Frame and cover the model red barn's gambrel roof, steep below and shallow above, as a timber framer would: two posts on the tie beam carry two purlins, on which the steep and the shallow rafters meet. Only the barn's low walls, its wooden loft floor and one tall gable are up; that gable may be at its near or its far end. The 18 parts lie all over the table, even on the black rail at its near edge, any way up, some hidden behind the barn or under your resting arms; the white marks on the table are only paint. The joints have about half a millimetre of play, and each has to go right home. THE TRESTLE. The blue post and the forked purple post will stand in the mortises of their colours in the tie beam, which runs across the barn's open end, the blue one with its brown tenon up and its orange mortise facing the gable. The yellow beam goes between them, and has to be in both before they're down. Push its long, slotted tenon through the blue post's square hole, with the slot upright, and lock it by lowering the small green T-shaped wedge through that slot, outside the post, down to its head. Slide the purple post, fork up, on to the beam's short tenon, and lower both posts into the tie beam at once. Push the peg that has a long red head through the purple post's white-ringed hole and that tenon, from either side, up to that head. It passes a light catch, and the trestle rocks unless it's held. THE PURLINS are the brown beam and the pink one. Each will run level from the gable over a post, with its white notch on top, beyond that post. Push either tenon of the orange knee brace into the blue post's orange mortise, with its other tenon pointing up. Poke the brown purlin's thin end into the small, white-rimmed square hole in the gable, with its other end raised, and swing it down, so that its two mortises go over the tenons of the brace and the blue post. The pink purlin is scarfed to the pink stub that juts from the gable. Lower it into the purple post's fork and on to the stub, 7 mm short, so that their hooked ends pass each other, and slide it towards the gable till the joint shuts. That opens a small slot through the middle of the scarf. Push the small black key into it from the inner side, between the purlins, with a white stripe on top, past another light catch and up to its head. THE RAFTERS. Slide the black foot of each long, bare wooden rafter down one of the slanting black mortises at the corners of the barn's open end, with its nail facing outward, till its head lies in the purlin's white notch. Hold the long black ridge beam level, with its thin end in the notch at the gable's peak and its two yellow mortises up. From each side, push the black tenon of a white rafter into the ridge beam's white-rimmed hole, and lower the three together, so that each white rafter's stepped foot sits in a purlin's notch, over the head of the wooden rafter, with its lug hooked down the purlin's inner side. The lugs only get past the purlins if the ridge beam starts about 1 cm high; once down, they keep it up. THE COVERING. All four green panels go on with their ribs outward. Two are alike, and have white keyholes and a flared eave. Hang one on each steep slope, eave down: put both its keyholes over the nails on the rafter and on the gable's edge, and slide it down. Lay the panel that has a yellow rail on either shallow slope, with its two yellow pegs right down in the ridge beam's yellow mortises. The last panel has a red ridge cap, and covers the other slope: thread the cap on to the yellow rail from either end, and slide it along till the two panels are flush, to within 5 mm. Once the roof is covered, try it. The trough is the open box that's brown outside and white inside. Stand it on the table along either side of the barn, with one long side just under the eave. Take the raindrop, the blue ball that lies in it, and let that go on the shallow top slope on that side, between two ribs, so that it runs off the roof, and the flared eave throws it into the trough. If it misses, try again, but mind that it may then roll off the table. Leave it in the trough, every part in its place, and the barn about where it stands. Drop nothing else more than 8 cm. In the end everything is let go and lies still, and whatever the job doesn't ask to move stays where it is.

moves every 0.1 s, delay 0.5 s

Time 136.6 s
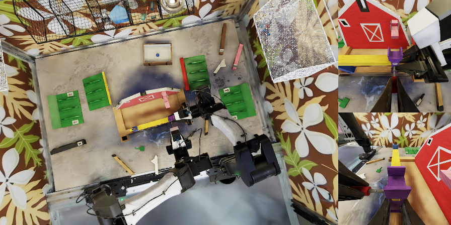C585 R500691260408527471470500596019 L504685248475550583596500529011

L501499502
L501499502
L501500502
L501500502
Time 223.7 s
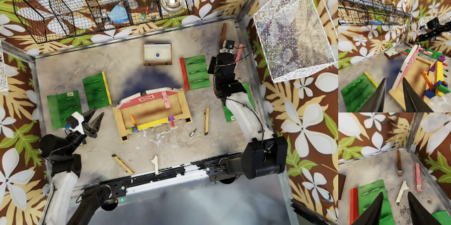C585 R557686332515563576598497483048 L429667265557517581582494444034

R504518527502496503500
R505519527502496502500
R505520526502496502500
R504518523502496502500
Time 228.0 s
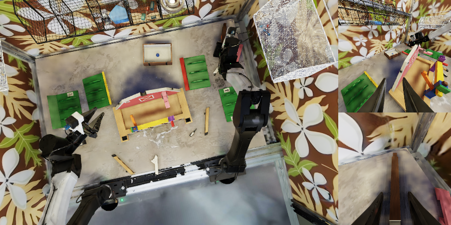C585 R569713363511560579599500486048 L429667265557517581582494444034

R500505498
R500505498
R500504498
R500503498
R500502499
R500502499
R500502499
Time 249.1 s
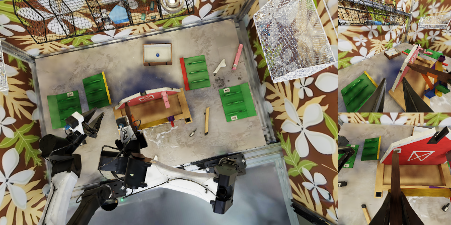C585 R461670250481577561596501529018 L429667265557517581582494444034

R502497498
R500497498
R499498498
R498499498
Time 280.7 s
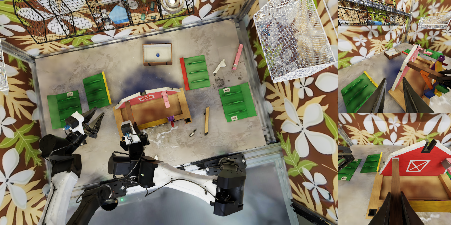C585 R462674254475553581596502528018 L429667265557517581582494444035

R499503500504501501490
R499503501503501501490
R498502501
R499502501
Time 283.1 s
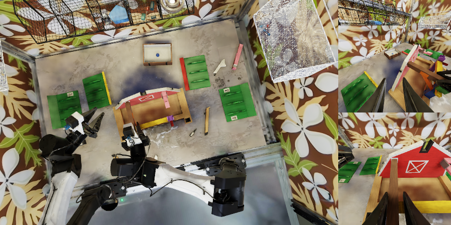C585 R462675253475546585596501528029 L429667265557517581582494444035

R499498501
R499498500
R498498499
R499498499
R500498500
R501497500
R501497500
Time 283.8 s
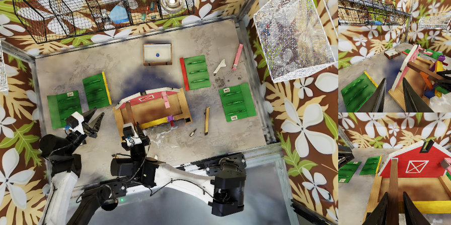C585 R462675254474546585596502528029 L429667265557517581582494444035

R501497500
R501498500
R501497500
R501498500
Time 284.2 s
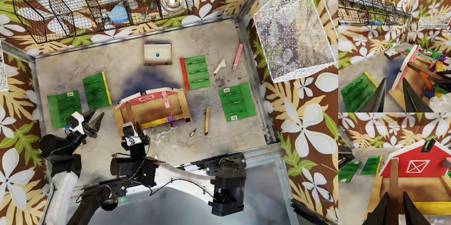C585 R462675254474547584596503528029 L429667265557517581582494444035

R501498500
R500498501
R500498500
hold
R500494494501500500509
R500490487501500501509
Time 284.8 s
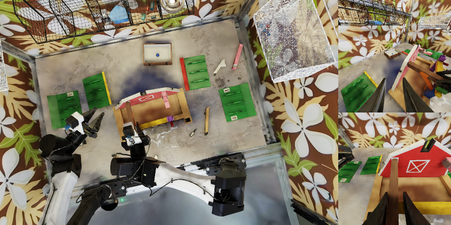C585 R462675254474548584596503528029 L429667265557517581582494444035

R500486482501500501505
R499482478
R502474486502502503500
R505468495503505505500
R515462510503510505500
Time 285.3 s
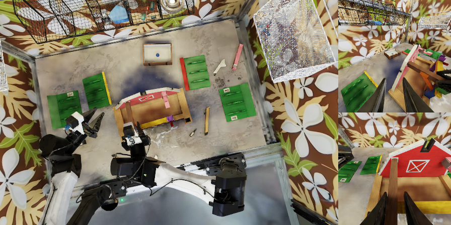C585 R462675253474548584596502528035 L429667265557517581582494444035

R522457519504513505500
R534451531504517504500
R545448541505520503500
R550455542506520502500
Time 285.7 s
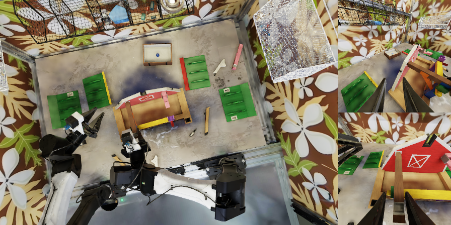C585 R462675246473551582595500531037 L429667265557517581582494444035

R549463538506518502500
R545471533506515501500
R531477523507511501500
R531482524507510501500
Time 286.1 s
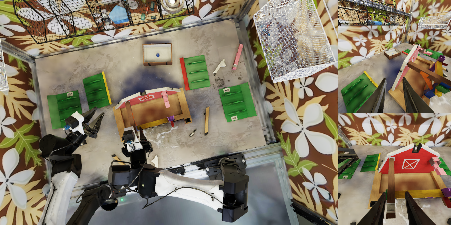C585 R467667250480554582597501523037 L429667265557517581582494444035

R534487525507510500500
R541490529506511500500
R531488525507509501500
R528490524507508502500
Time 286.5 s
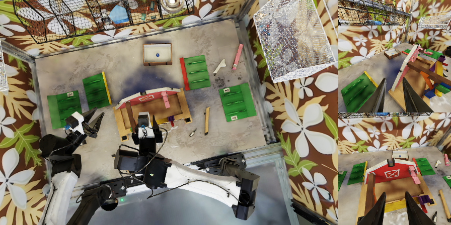C585 R480659261493554584600501507037 L429667265557517581582494444035

R528494524507507502500
R534498528506508501500
R526495524506507502500
R523494523506506503500
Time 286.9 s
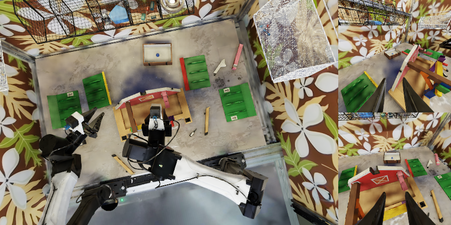C585 R491658268502555584600500498037 L429667265557517581582494444035

R524497523506505503500
R531502527506506502500
R525498523506505502500
R522497523507505502500
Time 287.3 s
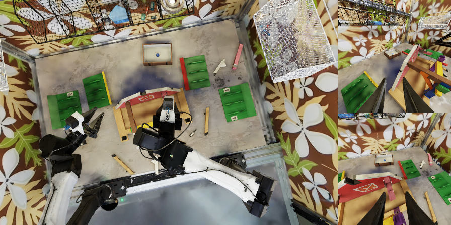C585 R501660275509554584600498491037 L429667265557517581582494444035

R522499524507504502500
R529503527507505502500
R524499523507505502500
R521497523507504503500
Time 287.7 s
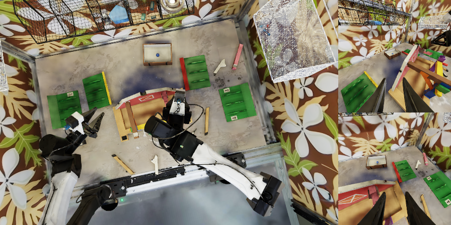C585 R510664281514555583599498485037 L429667265557517581582494444035

R522498524507504503500
R529503527507505502500
R524499523507504502500
R521499523508503502500
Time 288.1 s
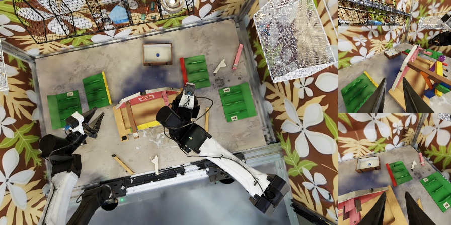C585 R519668287519555581598497480037 L429667265557517581582494444035

R522499524508503502500
R529503527508504502500
R523499523508504501500
R521500524508502501500
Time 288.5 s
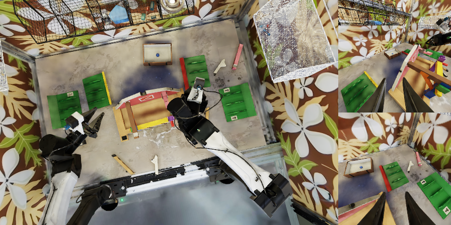C585 R528672293522556580597497475037 L429667265557517581582494444035

R522502526508500501500
R529509529507500500500
R524506524506501500500
R520506525507499500500
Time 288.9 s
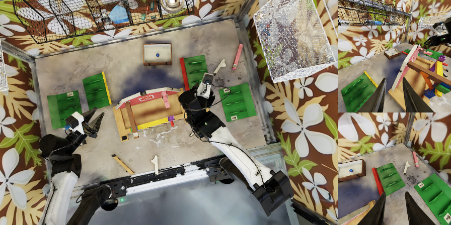C585 R537677298525556579596497472037 L429667265557517581582494444035

R521507527507498500500
R528511529507499499500
R523507524506500499500
R521506524507499499500
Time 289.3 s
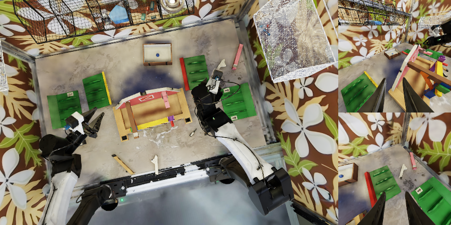C585 R546681304526556579595499470037 L429667265557517581582494444035

R523505527508499499500
R530510529508500499500
R525508523507501498500
R523506523507499498500
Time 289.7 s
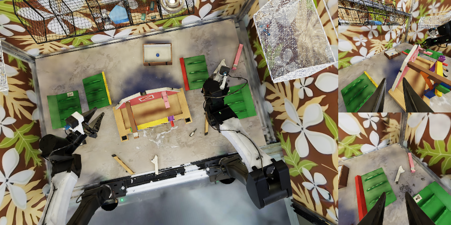C585 R554686309525556579595499470037 L429667265557517581582494444035

R524505526508499499500
R524505526508499499500
R528505526507501498500
R525501527508500498500
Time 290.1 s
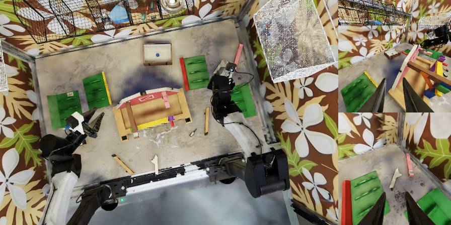C585 R562692315525556579596500470037 L429667265557517581582494444035

R527499531510500498500
R529498533510500498500
R523494528510500498500
R518492526510500497500
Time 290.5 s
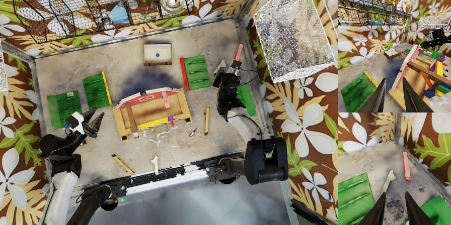C585 R569699319524557578596500471037 L429667265557517581582494444035

R516490525510500497500
R517491524509500497500
R517491520508501497500
R514492519508501497500
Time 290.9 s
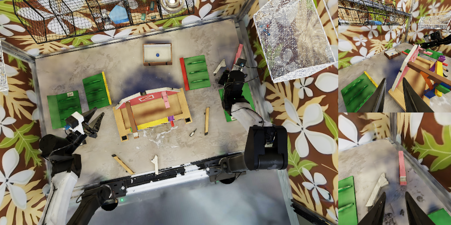C585 R577705324524558578596500471037 L429667265557517581582494444035

R510492519508501497500
R510493520508501497500
R511493519508502497500
R512493519508502497500
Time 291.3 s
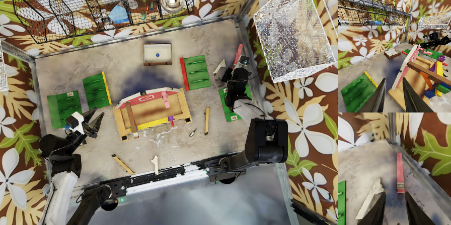C585 R580707328522557579596501472037 L429667265557517581582494444035

R511493518508502497500
R510491516508502496500
R509489514508502496500
R509488513508502497500
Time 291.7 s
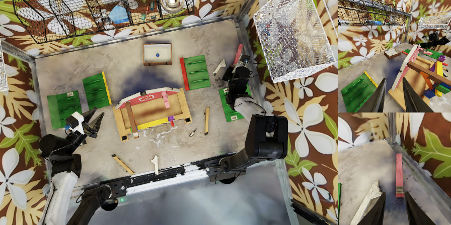C585 R582708330521557579596501473037 L429667265557517581582494444035

R509487512508503497500
R509488512507503497500
R509488512507503497500
R508489510507503497500
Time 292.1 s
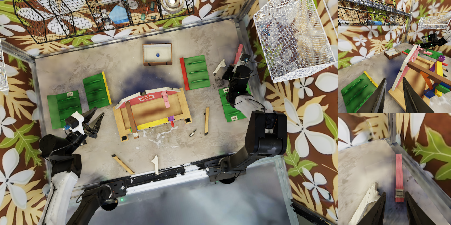C585 R582710332521557579596501474037 L429667265557517581582494444035

R507491506505503497500
R505494503504502498500
R503496502
hold
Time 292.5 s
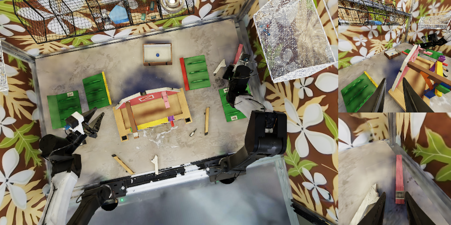C585 R583709333521556580596501474037 L429667265557517581582494444035

hold
R499502499
R499502499
R499502499
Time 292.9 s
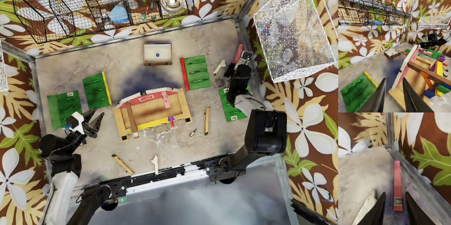C585 R584707335524551583596501472037 L429667265557517581582494444035

R499502499
R499502499
R499502499
R499502499
R499502499
R499502499
R499502499
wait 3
R502507503
R504514507
R506517510
R507512513501500500500
R506503514
R505496516504499500500
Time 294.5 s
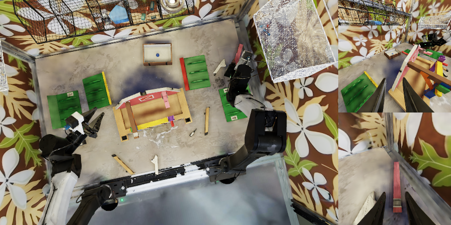C585 R585707335525550583596500471037 L429667265557517581582494444035

R503495515504499500500
R503496514503499500500
R503497513
R503499512
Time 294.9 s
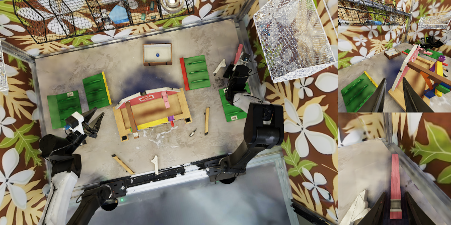C585 R586715336525554580596499470037 L429667265557517581582494444035

R504500511
R503500507
R502500504
R501500502
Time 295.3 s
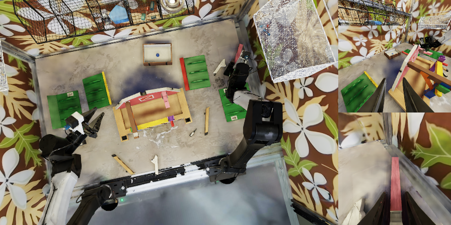C585 R587715339525552581596500470037 L429667265557517581582494444035

R501500502
R501500502
R501500502
hold
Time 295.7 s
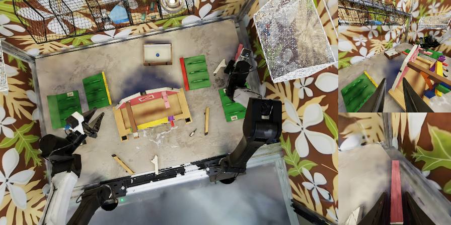C585 R588715342525551582596500470037 L429667265557517581582494444035

hold
hold
hold
R500500500500500500463
R500500500500500500463
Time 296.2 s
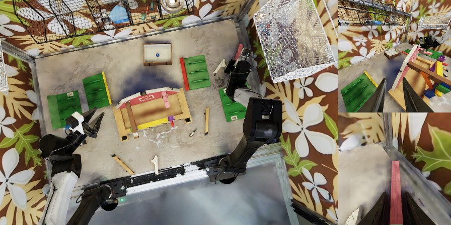C585 R588715342525551582596500471037 L429667265557517581582494444035

R500500500500500500484
R500500500500500500484
R500500500500500500484
hold
hold
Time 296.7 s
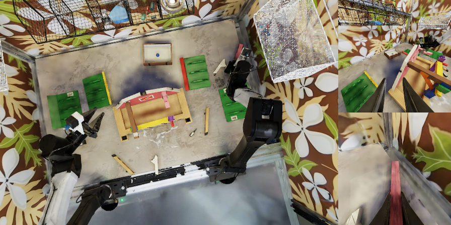C585 R588715343524551582596500471017 L429667265557517581582494444035

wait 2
R500491500
R500482500
R492475496499500501490
R484467491499499502490
R473465485499499503490
R464467480499499504490
R458475474498499505490
R460481470497499505490
R470485472497501504490
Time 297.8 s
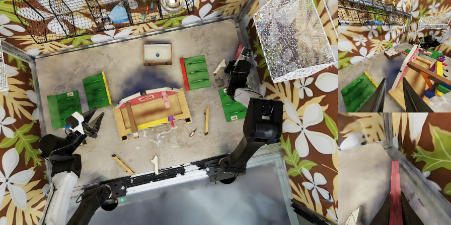C585 R588715342524553581596500471017 L429667265557517581582494444035

R473483471498502504490
R472480470498502504490
R468480466498502504490
R477481475499502503490
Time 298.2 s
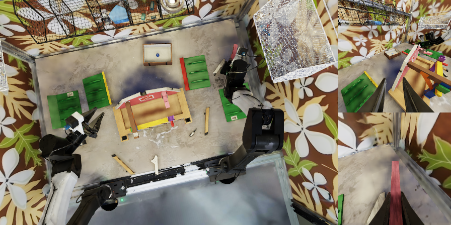C585 R577707337519556581597502475017 L429667265557517581582494444035

R479483474499502503490
R479486470498503503490
R475486463497503503490
R478485471499502502490
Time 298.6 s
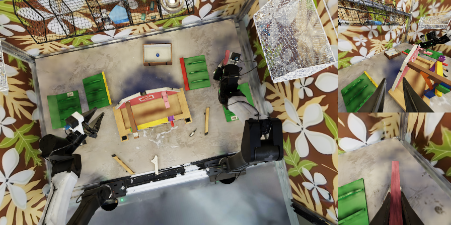C585 R567705329516561578597504477017 L429667265557517581582494444035

R480485470499502502490
R482487467498503501490
R479487460497503501490
R483488469498502501490
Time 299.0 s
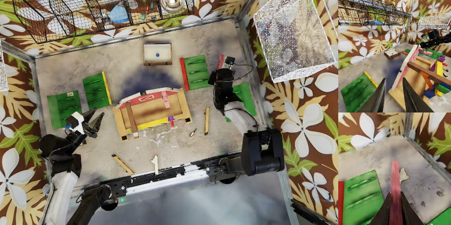C585 R559702322513563576597506478017 L429667265557517581582494444035

R485488468498503501490
R487491465498504501490
R483490458497503500490
R486490466498503500490
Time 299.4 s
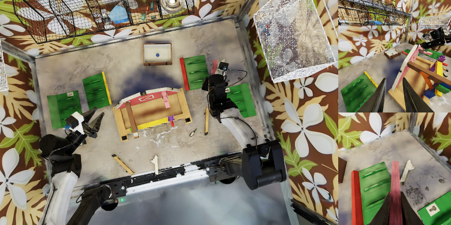C585 R551699314510566575598507480017 L429667265557517581582494444035

R489490466498504500490
R491492463498504500490
R491492464498504499490
R489491463499503499490
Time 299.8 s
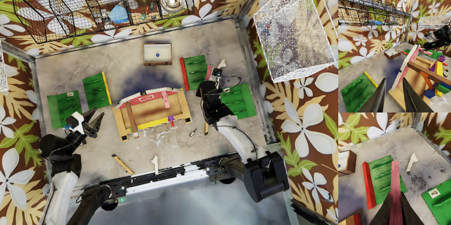C585 R543696305508568573598508482017 L429667265557517581582494444035

R492492464499504499490
R493493465499504498490
R495492467499504499490
R499492471500504498490
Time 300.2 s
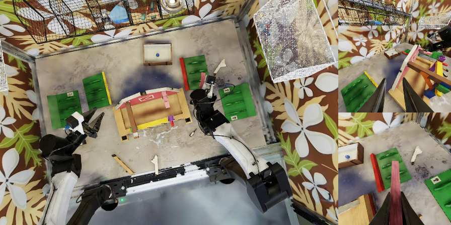C585 R536694296506570571598509483018 L429667265557517581582494444035

R500491473500504499490
R501490477502504499490
R501489480502504499490
R502489483503504499490
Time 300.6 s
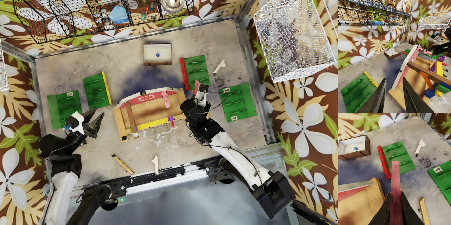C585 R529692286505572569599508485018 L429667265557517581582494444035

R502489484503504499490
R501487486503504499490
R501486487503503500490
R501486488504503500490
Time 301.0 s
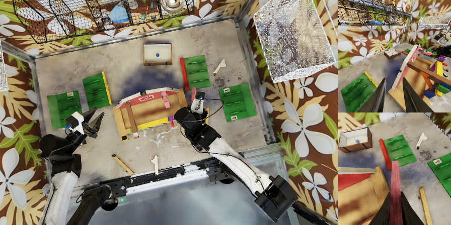C585 R526692278505574567599507485017 L429667265557517581582494444035

R501486488504503500490
R500486487504503500490
R500486488504503500490
R500485487504503500490
